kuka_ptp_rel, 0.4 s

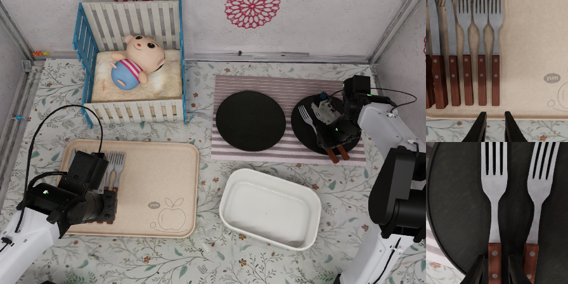R joints -8 120 89 -49 -5 -28, 429 -344 36, 18 8 -98, 36 -93 -1, 29. L joints -19 68 44 -51 -5 -17, 226 240 90, 29 0 -96, -4 -100 -1, 22. Camera 5 0 858, 45 -3 -89, -1 -100 3

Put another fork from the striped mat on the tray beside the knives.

R: GRIP(24.6)
L: PTP_REL {A1 -0.03, A2 -0.06, A3 -0.09, A4 0.01, A5 -0.05, A6 0.17}
L: GRIP(20.9)
